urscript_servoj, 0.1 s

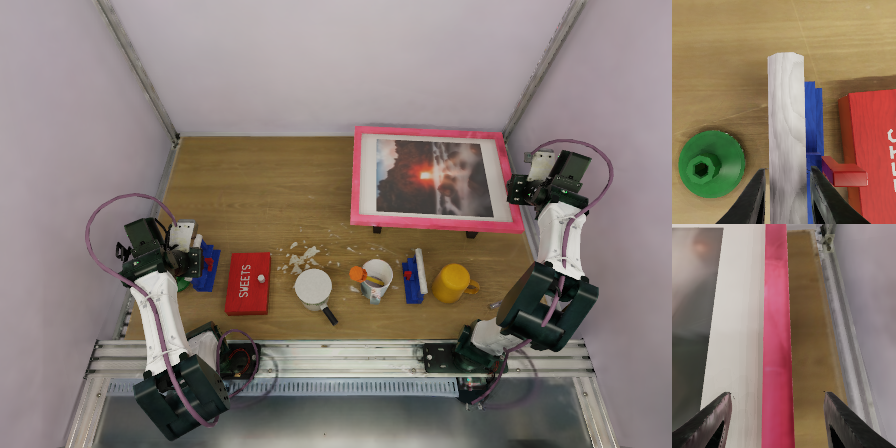R joints -27 83 69 -31 -16 -16, 382 -451 208, 73 -7 -68, -9 -100 1, 41. L joints 28 51 42 -53 15 27, 212 368 132, 52 -2 -86, -3 -100 0, 16. Camera -173 16 950, 51 0 -86, 0 -100 0
servoj([-0.4747, 1.4479, 1.1976, -0.5339, -0.2749, -0.2782]) # right
rq_move(137) # right
servoj([0.4971, 0.8981, 0.7391, -0.9290, 0.2617, 0.4648]) # left
rq_move(210) # left

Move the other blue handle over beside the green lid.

servoj([-0.4793, 1.4492, 1.1943, -0.4872, -0.3183, -0.2879]) # right
rq_move(135) # right
servoj([0.5016, 0.8971, 0.6692, -0.8681, 0.2336, 0.4412]) # left
rq_move(255) # left
